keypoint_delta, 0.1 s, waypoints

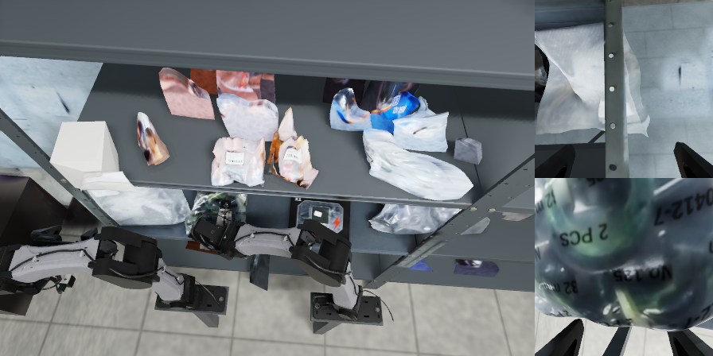R -129 1017 375, -21 85 48, 98 22 4, 78. L -482 846 317, 4 56 83, -100 -4 7, 92. Camera 1444, 2 87 50, 100 -2 0

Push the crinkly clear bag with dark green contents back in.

R509499470497507489507496508 L500500500
